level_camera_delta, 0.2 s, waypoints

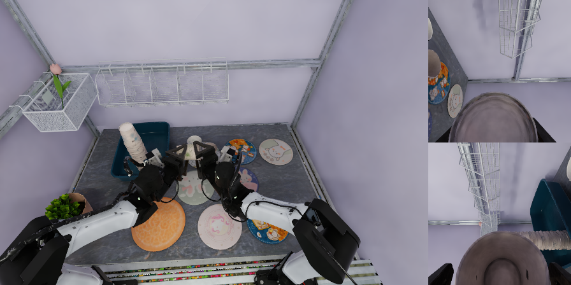R -61 560 439, -55 1 83, 1 100 -1, 92. L -106 562 439, 44 1 90, 0 -100 1, 59. Camera 818, 0 76 66, 100 0 0

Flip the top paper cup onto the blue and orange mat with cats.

R496499509500499501472 L500499500500500500489
